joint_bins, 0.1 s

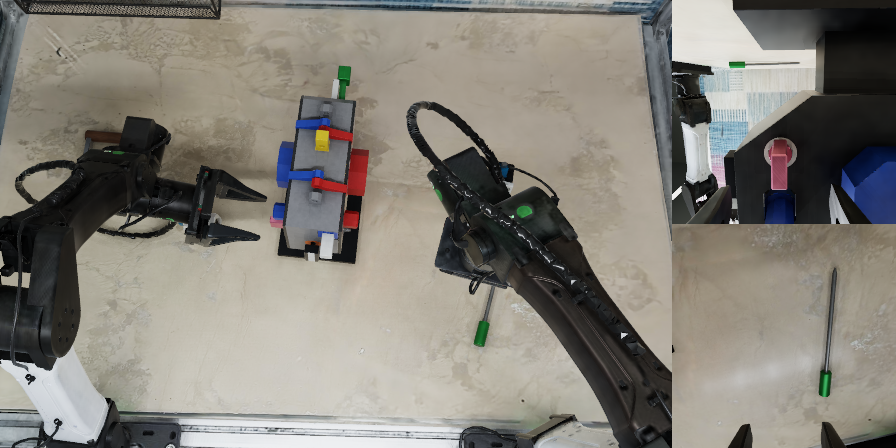R joints 28 85 75 -74 8 42, 254 -192 168, 14 -8 -99, -24 -97 4, 40. L joints -6 113 67 -42 75 -90, 322 110 114, -9 -96 -26, 100 -9 1, 53. Camera 33 -11 1002, 30 0 -95, 3 -100 1

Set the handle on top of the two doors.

124 123 117 129 124 126 108 128 128 128 128 128 128 144
